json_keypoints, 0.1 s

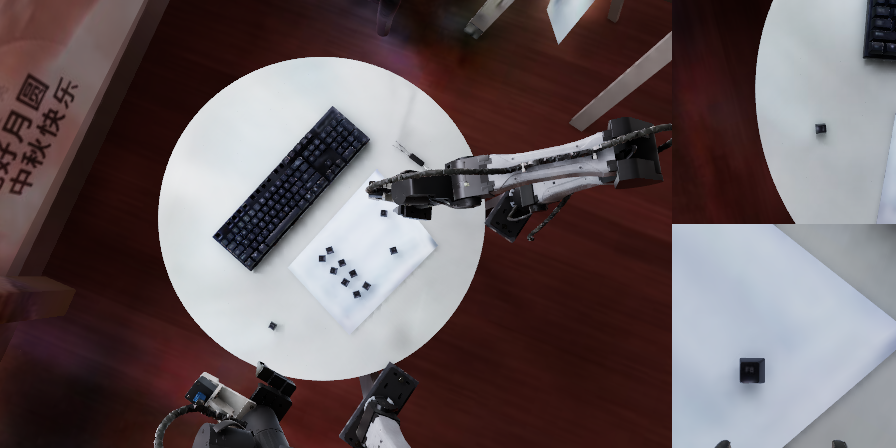R 248 -109 82, 32 20 -93, 52 -86 -1, 43. L 279 354 306, 48 0 -88, -1 -100 -1, 93. Camera 272 103 1031, 6 -9 -99, -81 -58 0
{"right": {"points": [210.0, -133.1, 193.3, 231.6, -82.4, 82.2, 264.2, -136.2, 81.8]}, "left": {"points": [221.0, 353.7, 411.1, 278.2, 297.5, 305.3, 279.1, 410.7, 306.3]}}

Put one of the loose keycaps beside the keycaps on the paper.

{"right": {"points": [208.8, -123.6, 182.4, 229.7, -74.5, 70.6, 262.2, -127.0, 70.7]}}
